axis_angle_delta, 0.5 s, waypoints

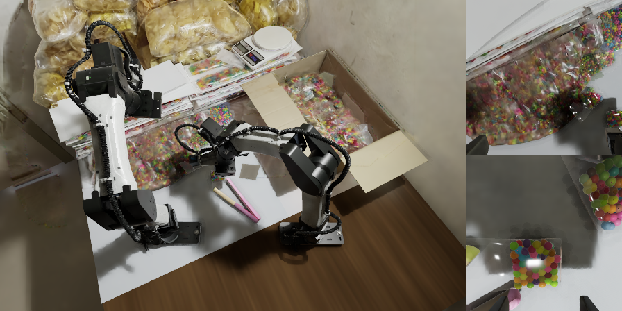R 216 66 51, 5 19 -98, 99 11 7, 53. L 274 276 306, 46 0 -89, -1 -100 -1, 94. Camera -198 8 896, 48 2 -88, 1 -100 -1

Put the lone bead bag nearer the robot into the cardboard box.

right position: -0.6 1.5 -4.0; rotation: -0.69 0.66 0.28 6.1; gripper: 5.2
